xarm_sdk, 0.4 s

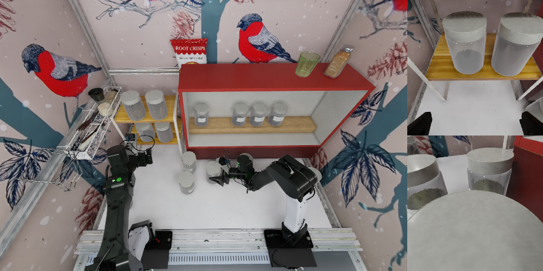R 305 12 74, 25 92 -31, 96 -27 -4, 80. L 322 354 257, 90 0 -44, 0 -100 0, 92. Camera -123 66 883, 65 0 -76, -1 -100 0
right.set_servo_cartesian([305.3, 12.1, 73.9, -172.4, -72.0, 66.9])
right.set_gripper_position(742)
left.set_servo_cartesian([321.5, 353.7, 256.5, 179.9, -63.9, 0.2])
left.set_gripper_position(850)

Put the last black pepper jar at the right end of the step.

right.set_servo_cartesian([308.3, 12.6, 92.7, -176.4, -73.5, 71.2])
right.set_gripper_position(683)
left.set_servo_cartesian([321.6, 353.6, 256.8, 180.0, -64.0, 0.1])
